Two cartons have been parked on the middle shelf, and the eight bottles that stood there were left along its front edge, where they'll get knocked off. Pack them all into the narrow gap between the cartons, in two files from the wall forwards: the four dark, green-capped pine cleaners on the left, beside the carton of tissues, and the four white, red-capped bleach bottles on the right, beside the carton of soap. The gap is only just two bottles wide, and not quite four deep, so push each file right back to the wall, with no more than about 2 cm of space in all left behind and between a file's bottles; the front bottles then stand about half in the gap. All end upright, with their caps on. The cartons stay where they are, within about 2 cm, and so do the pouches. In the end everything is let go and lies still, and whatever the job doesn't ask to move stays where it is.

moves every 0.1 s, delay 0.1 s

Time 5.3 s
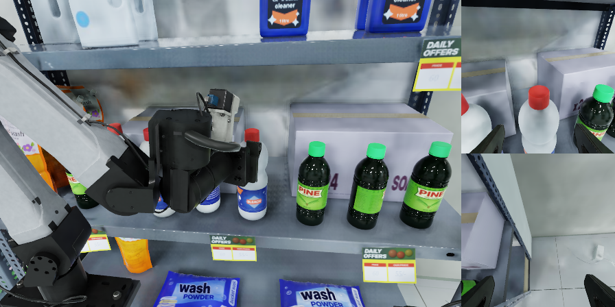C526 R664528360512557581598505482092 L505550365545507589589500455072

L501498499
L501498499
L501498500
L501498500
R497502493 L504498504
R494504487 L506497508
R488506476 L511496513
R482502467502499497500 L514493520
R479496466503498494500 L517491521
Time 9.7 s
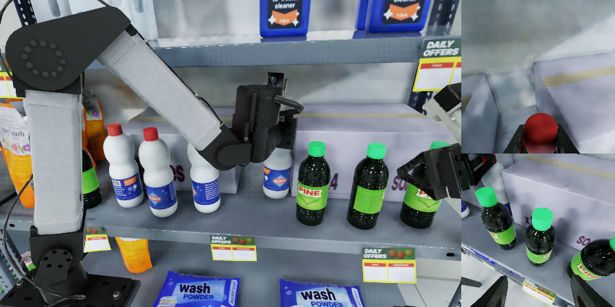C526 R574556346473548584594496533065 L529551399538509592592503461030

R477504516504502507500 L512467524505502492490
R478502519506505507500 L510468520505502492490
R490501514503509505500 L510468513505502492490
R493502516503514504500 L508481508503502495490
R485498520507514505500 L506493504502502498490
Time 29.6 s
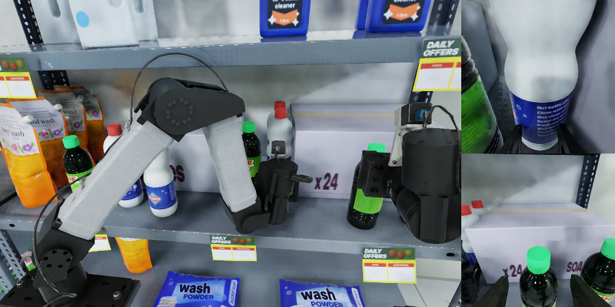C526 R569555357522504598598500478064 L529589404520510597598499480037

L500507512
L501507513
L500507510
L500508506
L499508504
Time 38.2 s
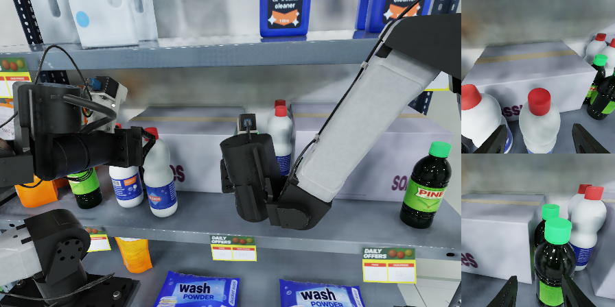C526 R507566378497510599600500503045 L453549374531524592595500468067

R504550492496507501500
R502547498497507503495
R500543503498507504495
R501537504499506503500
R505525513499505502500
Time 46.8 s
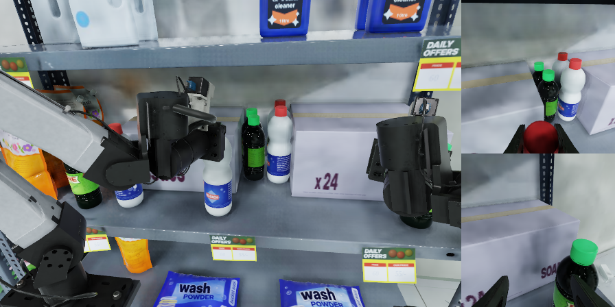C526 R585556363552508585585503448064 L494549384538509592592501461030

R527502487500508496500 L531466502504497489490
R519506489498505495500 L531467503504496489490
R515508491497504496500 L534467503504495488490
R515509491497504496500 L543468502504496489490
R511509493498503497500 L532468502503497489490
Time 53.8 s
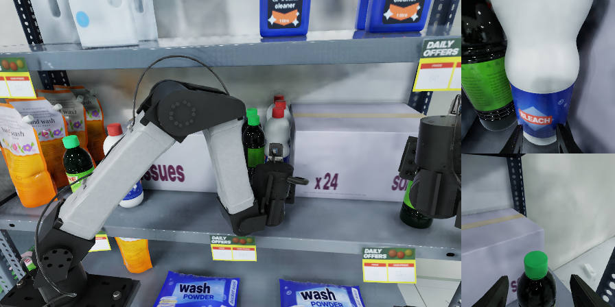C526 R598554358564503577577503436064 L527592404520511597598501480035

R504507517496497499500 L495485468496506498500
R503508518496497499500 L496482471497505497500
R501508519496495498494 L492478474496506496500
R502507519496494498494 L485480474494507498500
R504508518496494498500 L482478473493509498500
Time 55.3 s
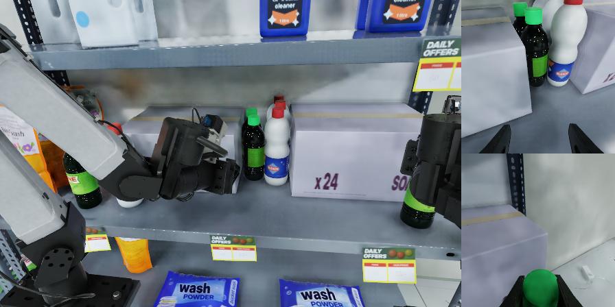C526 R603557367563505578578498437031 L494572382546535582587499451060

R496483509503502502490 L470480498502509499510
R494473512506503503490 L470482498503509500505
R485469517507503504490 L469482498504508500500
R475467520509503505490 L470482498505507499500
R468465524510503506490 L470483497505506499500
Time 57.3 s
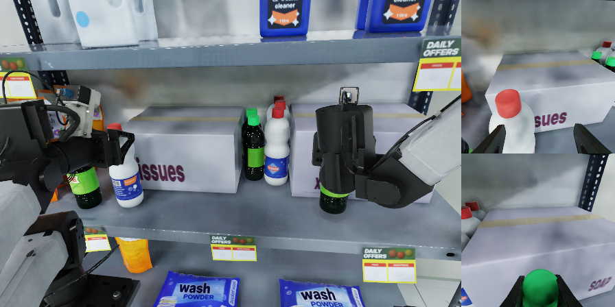C526 R558554379538505592592497462031 L438551382528512595596498472070

R455481507505490507490 L485494497504498500500
R455480507505490507490 L492496497503500500500
R451479507505489507490 L496496498503501500500
R444479506504487507490 L493497498503500500500
R454479505504489507490 L495497498
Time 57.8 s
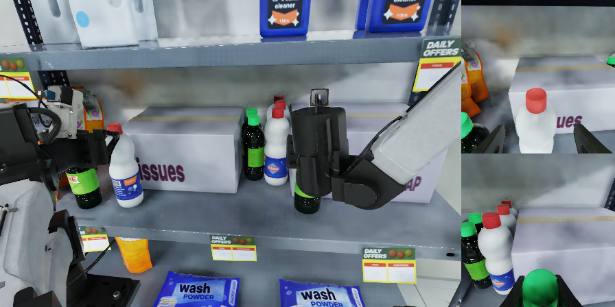C526 R543554380526505597597498474031 L430550382521508597598499479070

R455479505504489507490 L499498499
R452480506504489506490 L502499500
R443480506504487506490
R453478505504488507490
R453478507504488507490
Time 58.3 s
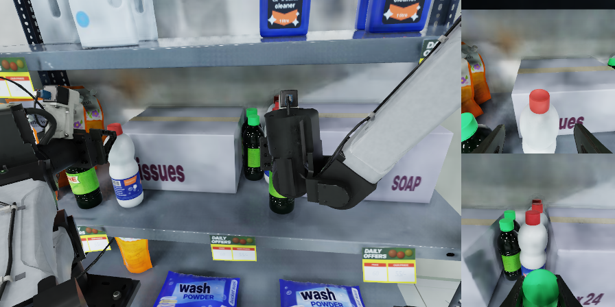C526 R527555381512506599599497488031 L429549381521506598598500479070

R451477509504488508490
R443477510505486508490
R450476520505486508490
R460477531505488507490
R475477539504491506490
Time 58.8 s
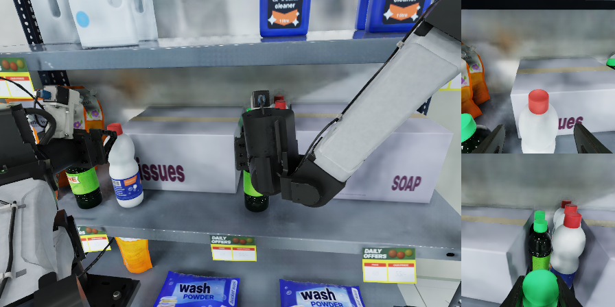C526 R513555386499506600600498501031 L430549382522506597598499478070

R488477545505495506490
R492477541505496506490
R490478537505496505490
R487476529505496506490
R487474525505496507490
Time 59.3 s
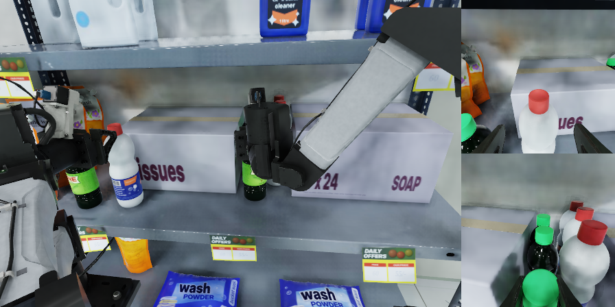C526 R514557400497507600600497503031 L430549382522506597598499478070

R490488515503496504490
R493501507501497502490
R493500505501498502516
R494499504501498501516
R494496503500498501514
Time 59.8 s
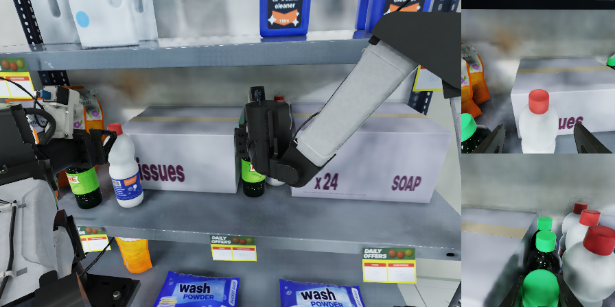C526 R513557403495506600600498505038 L430549382522506597598499478070

R494495502
R495493492
R496488482
R498487468501498502500
R499487458501499503500
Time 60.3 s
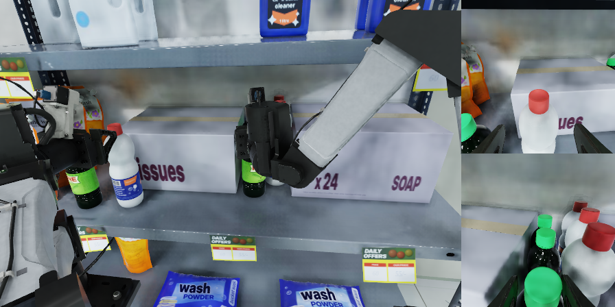C526 R513557400495507600600497506045 L430549382522506597598499478070

R500489470501500503500
R500504479500503503500
R499520483498505503500
R497529482497505503500
R496541487495505502500
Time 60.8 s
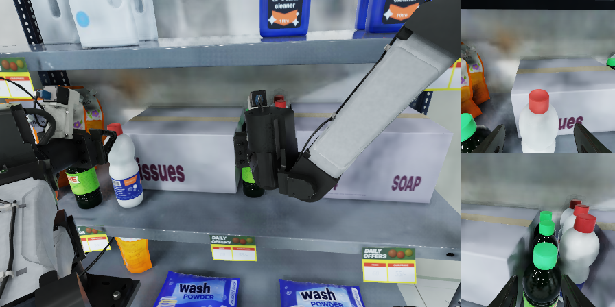C526 R512557389495506600600497505045 L430549382522506597598499478070

R497547491495506502500
R496549492495506502500
R497536494496504503500
R496533497497504504492
R495535500498505505492
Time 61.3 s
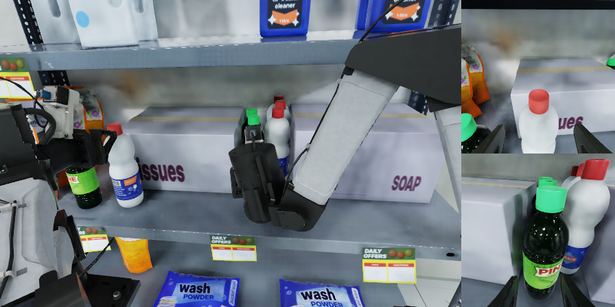C526 R512574386502513599600496499044 L430549382522506597598499478070

R492544501497505504500
R490530502498503504500
R490520512500503506500
R490519522500503507500
R495516530500502505500
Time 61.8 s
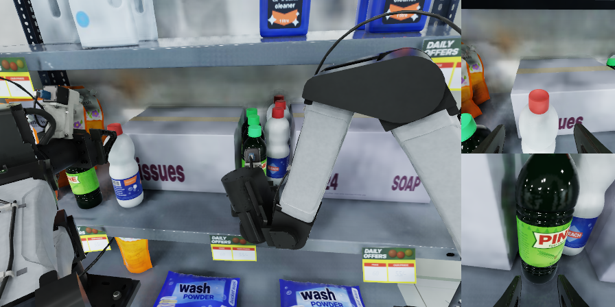C526 R512588387506516598600496494038 L430549382522506597598499478070

R501509535501501504500
R501499540503498504500
R500498541504496502500
R500500532502497500500
R495501530502496499500
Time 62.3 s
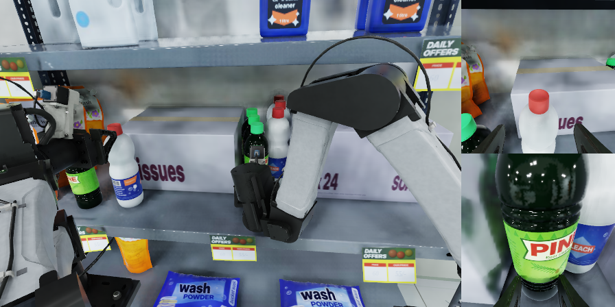C526 R514590399507514599600502493038 L430549382522506597598499478070

R496501533503497499500
R497501533503497499500
R498500530503498499500
R499500526
R499500522
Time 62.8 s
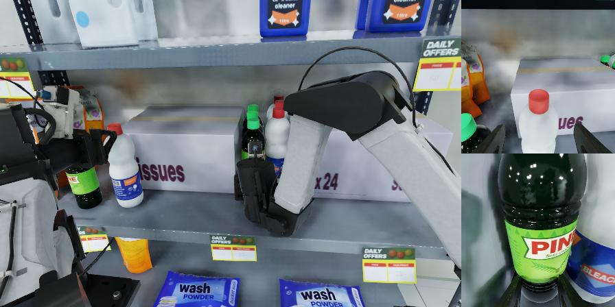C526 R514590407503511599600501497038 L430549382522506597598499478070

R499499520
R500498520502500501500
R500498520
R499498518
R500497518502501502500
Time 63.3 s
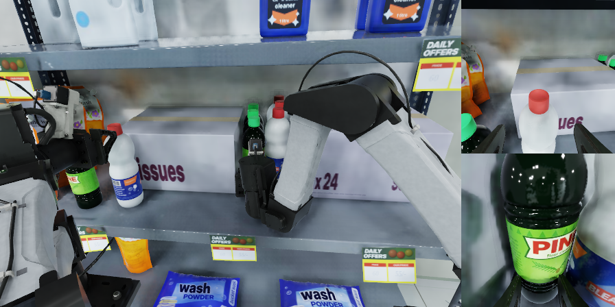C526 R514590410503510599600500497038 L430549382522506597598499478070

R501496519502501502500
R501496519502501502500
R501496518502501503500
R501496518502501503500
R502496518502502503500
R502496518502502503500
R502496518502501503500
R501496518502501503500
R501496518502501503500
R501497503501501502500 L500499502
R501498488500500500500 L500499504500501500500
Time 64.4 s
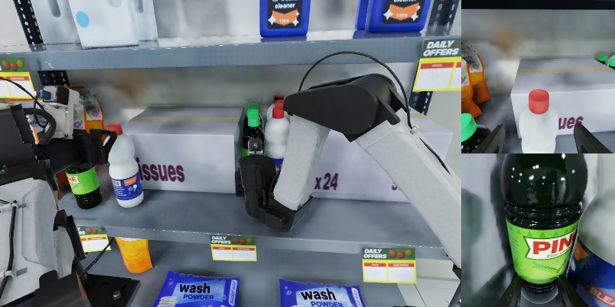C526 R514590411503510599600499497038 L430549382522506597598499478070

R501499486 L500500504
R502497475499499500500 L502500508499503500500
R496488466501498502500 L503500513500505500500
R493483467502497503500 L503501513499505499500
R495478467500496504500 L504504515498505499500
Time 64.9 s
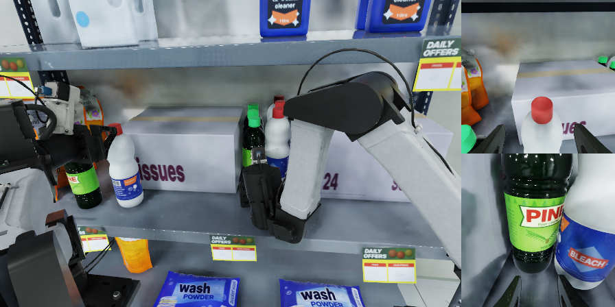C526 R516592402502512599600495499038 L429548385525505597597500475070

R501477465498495504500 L506504517498506499500
R502475463497495505500 L507505519498506499500
R505474465496493506507 L507506517498505499491
R511474467494492505507 L507505515499505500491
R514472469493490506500 L507504515499505500500
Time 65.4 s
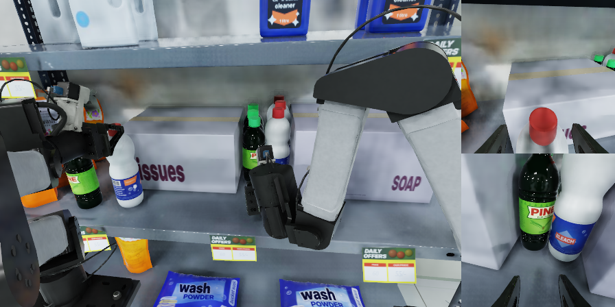C526 R519586387495518598600493506042 L431550392532507594595499468064

R513470472494488507513 L506503511499504500495
R513471473494486507513 L506501507
R514474475493486505506 L505496505502502501500
R516475477494486505500 L504495504502502501460
R518474479496486506500 L503496502501501500460
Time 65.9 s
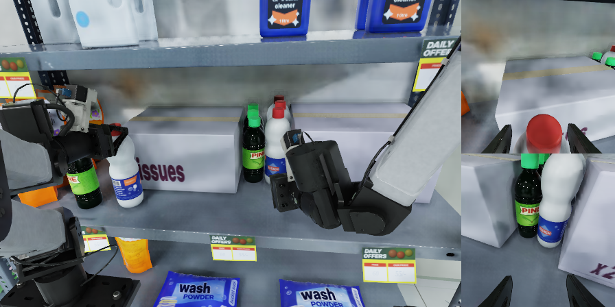C526 R529576375483528594598494519056 L432552396536508593593498464046

R515478482497487505500 L503496501501501501465
R516479481498487504500 L503499501500501500471
R518480480499487502500 L503499501500501500471
R514482483500488502500 L503500501499501500471
R512481483502488503500 L505484502503500501490
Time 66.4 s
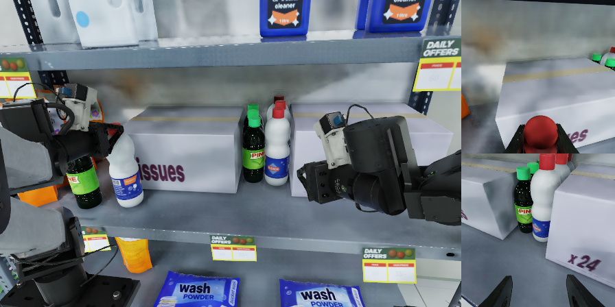C526 R541567367472530591595499530056 L432551396536507593593499464030

R515484481502488501500 L507469503506499503490
R515484482502489502500 L507460504508499503490
R514481481504489503500 L519458502509500503490
R514483479504490503500 L532453500511501502490
R512483480505490503500 L533451499513501502490
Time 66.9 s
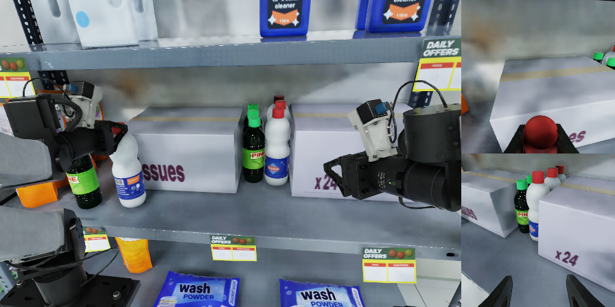C526 R551560360465527590593500537056 L437551397535511593593498465030

R505486485504491502500 L532453500513500500490
R501490488503492501500 L531456501513499499490
R499490489503493501500 L535457500512500498490
R499489492503495502500 L522457501512498498490
R497491495501496501500 L521456501512497497490
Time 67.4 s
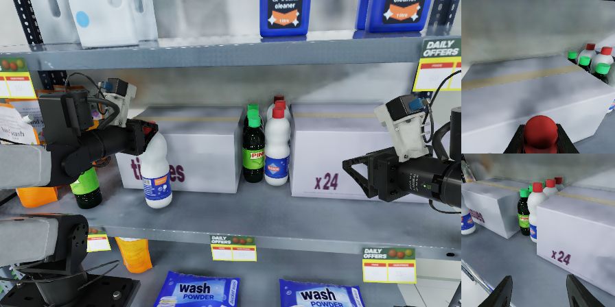C526 R556556355460521589591500541056 L455551395545512589589499455030

R496493496500496501500 L526454502513497496490
R497493497500497501500 L534452501513499495490
R497492497501497501500 L525453501512499494490
R497492497 L524452501511498493490
R497492497 L529451500511498492490
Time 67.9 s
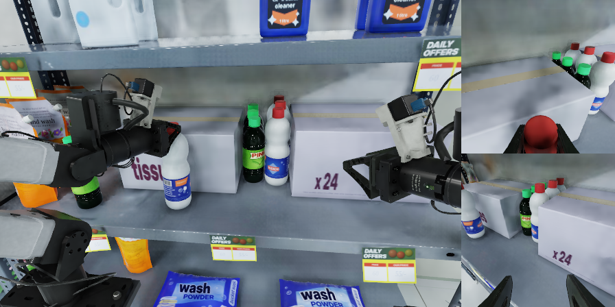C526 R556556355459521589591500542056 L467551393547512588588501453030

R498492497 L538450499511499491490
R498492497 L529450500510498491490
R498492498 L527451500510496490490
R497493498 L530452500510496490490
R497493497 L538453498509497489490
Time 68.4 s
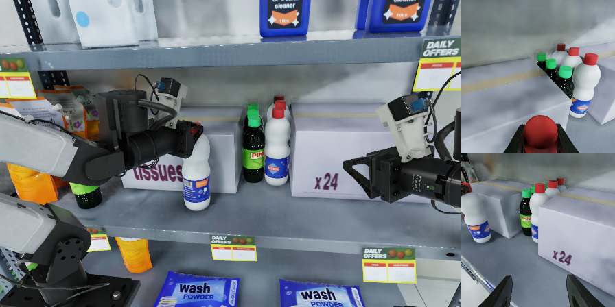C526 R556556355459521589591500543056 L481551391550512586586502450030

R497493497 L529453499508496489490
R498493498 L529455499507495489490
R498493498 L532455498507494488490
R497493497 L540456496507495488490
R497493497 L531457498507495488490
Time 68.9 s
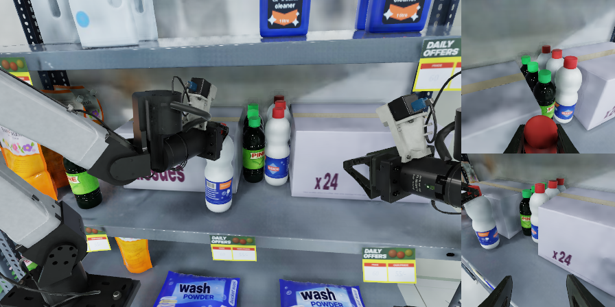C526 R556556355459521589591500543056 L496551387550511586586503450030

R497493498 L530457498506493488490
R498493498 L533458497505492488490
R498493498 L541459495505492488490
R497493497 L531459496505494487490
R497493497 L530460498504492487490
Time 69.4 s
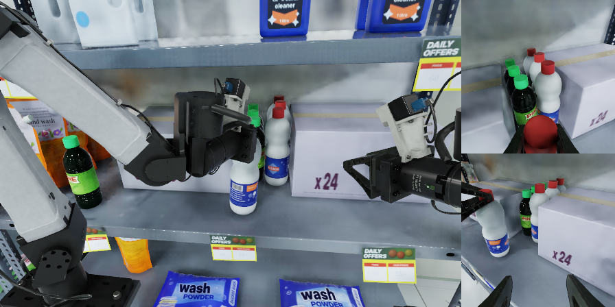C526 R556556355458521589591500543056 L511551384547510588588504452030

R498493498 L533462499504491488490
R498493498 L540463497504490488490
R497493497 L538465507504490489490
R497493497 L532466519503488489490
R498493498 L520466530504491490490
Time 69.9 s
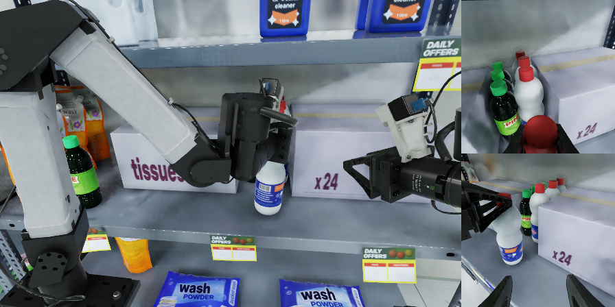C526 R556556355458521589590500543056 L525551384540509591591505460030

R498493498 L510465536504494490490
R497493498 L505465538504496491490
R497493497 L509465534505500491490
R497493498 L513466524505502492490
R498493498 L515466517505504492490
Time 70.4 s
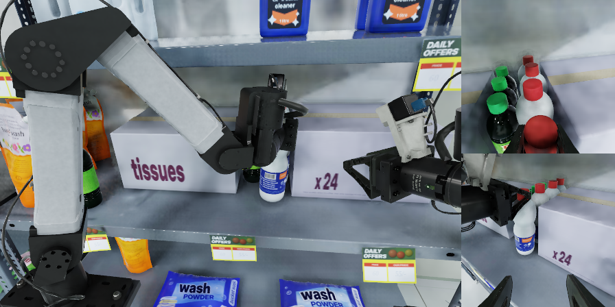C526 R556556355458521588590500543056 L527551397532508594595503468030

R498493498 L511481509503503495490
R497493498 L506497507501502498490
R497493497 L504496506
R497493498 L503495506501501498525
R498493498 L503495506501501498525
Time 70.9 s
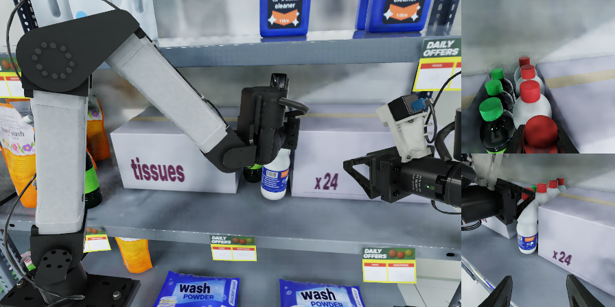C526 R556556355458521588590500543056 L529551399534508594594503466032

R498493498 L503492505501501498520
R498493498 L504490500
R497493498 L502488488
R497493497 L498485477
R497493497 L489486466
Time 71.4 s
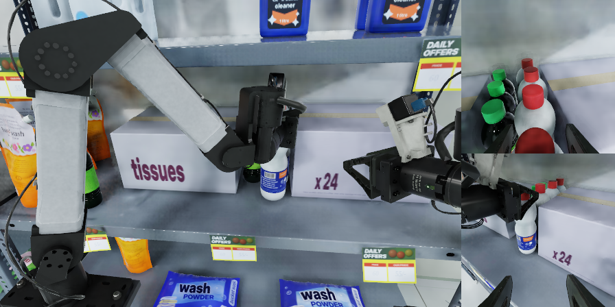C526 R556556355458521588590500543056 L528551400533508594594503467054

R498493498 L482485459
R498493498 L482487467500499498500
R498493498 L473492480499497498500
R497493497 L464497490498496498500
R497493497 L458500493497496498500
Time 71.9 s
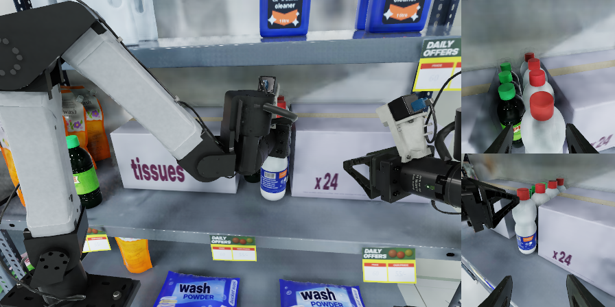C526 R556556355458521588590500543056 L520551388534509593594505465054

R498493498 L472496495498498497500
R498493498 L471495498498498496500
R497493498 L465497500497497498500
R497493497 L458498501496497498500
R497493498 L473494500498499496500
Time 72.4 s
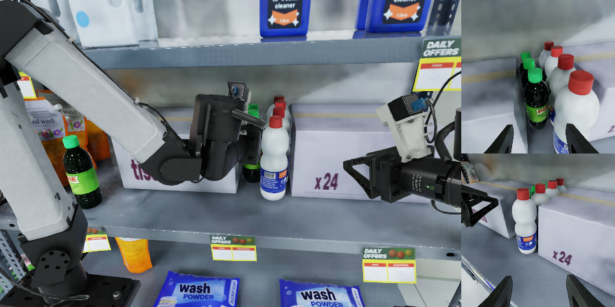C526 R556556355458521588590500543056 L505554387529515594595506469054

R498493498 L474494500498499496506
R498493498 L470499500497499498506
R498493498 L461498501497498498500
R498493498 L474495500498499497500
R497493497 L475496499498499497500
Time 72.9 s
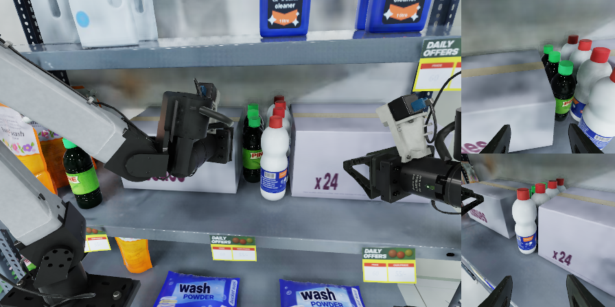C526 R556556355458521588590500543056 L490554388524518595597504475059

R497493497 L470498500497499498500
R498493498 L461499500497497498500
R498493498 L476495500499499497500
R497493498 L477497499499499497500
R497493497 L471501499497498499500
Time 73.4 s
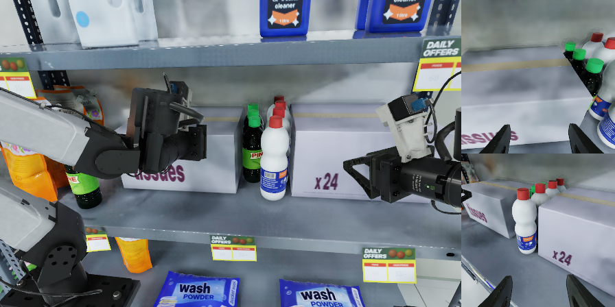C526 R556556355458521588590500543056 L477555389519521596598503480059

R498493498 L461500499497496499500
R498493498 L476496499499499497500
R497493498 L477497498500499497505
R497493497 L472501498498498499505
R498493498 L463501498498495499500
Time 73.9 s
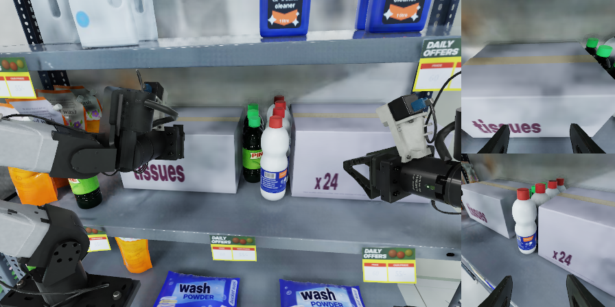C526 R556556355458521588590500543056 L462555390512525596599502487063

R498493498 L478498498
R498493498 L479499497500498500500
R497493498 L473502496499497501500
R497493497 L463502495499494501500
R497493498 L478499497
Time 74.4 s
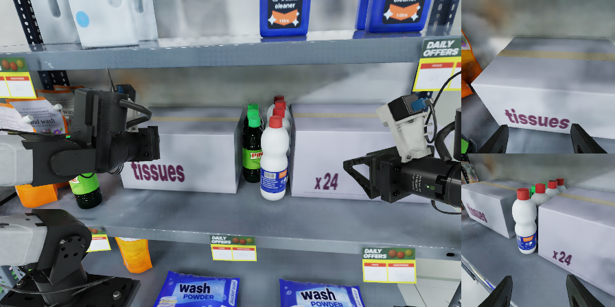C526 R556556355458521588590500543056 L447556390501526596600500499064

R498493498 L479499496501498501500
R498493498 L474502494500496501500
R498493498 L464501493500493501500
R498493498 L479499495
R497493497 L481500495501498501500
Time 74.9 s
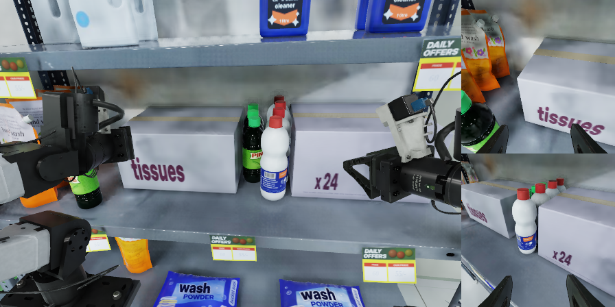C526 R556556355458521588590500543056 L432556388487526596599499514064

R497493497 L476501493501496501500
R498493498 L468501491501493502500
R498493498 L481500494501497502500
R498493498 L487500495501499502500
R497493497 L488501495501499502500
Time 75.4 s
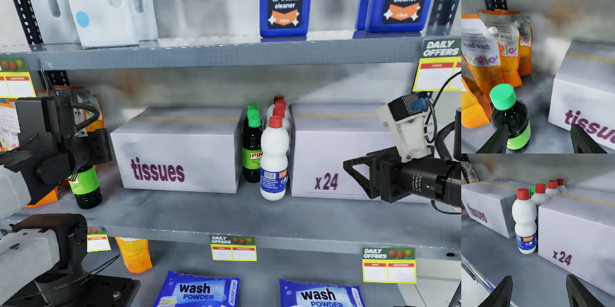C526 R556556355458521588590500543056 L419556386474524594596499527064

R497493497 L485501494501497502500
R498493498 L489500495501498502500
R498493498 L492500496500499501500
R498493498 L494499497
R497493497 L496499497501501501500
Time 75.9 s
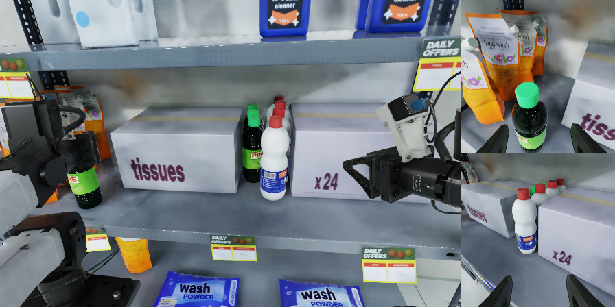C526 R556556355458521588590500543056 L411557384466523591594499535064

R497493497 L497499498501501502500
R498493498 L498499498
R498493498 L496498498501500502500
R498493498 L498497498
R497493497 L501497499
